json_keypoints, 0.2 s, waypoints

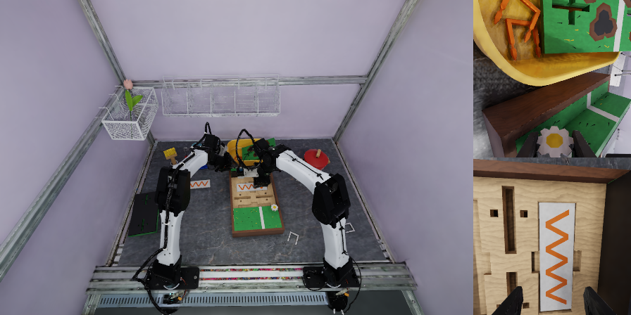R 376 -29 102, 8 31 -95, 99 6 10, 50. L 480 68 83, 20 -69 -70, -1 -71 70, 30. Camera -118 54 877, 64 0 -77, -1 -100 -1
{"right": {"points": [366.1, -67.0, 215.4, 340.7, -31.4, 98.3, 410.5, -27.3, 105.4]}, "left": {"points": [454.9, 150.0, 166.6, 479.4, 49.9, 100.2, 479.6, 85.7, 65.2]}}

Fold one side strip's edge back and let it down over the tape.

{"right": {"points": [332.2, -91.5, 240.4, 314.2, -50.0, 123.9, 382.9, -48.2, 134.7]}, "left": {"points": [454.9, 150.0, 166.5, 479.5, 50.6, 99.5, 479.7, 85.0, 65.8]}}
